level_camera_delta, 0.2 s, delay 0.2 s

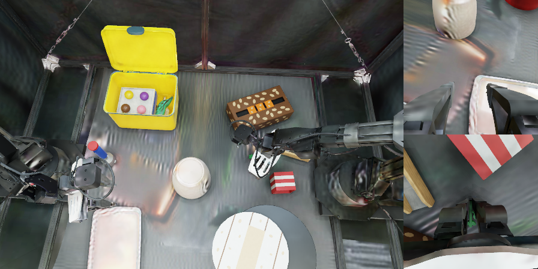R 191 843 240, -4 100 2, -61 -1 -79, 3. L -243 738 122, 64 77 2, 18 -13 -98, 42. Camera 871, 0 93 37, 100 0 0

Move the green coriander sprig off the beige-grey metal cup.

R508510498499500496497 L525502477510536491499
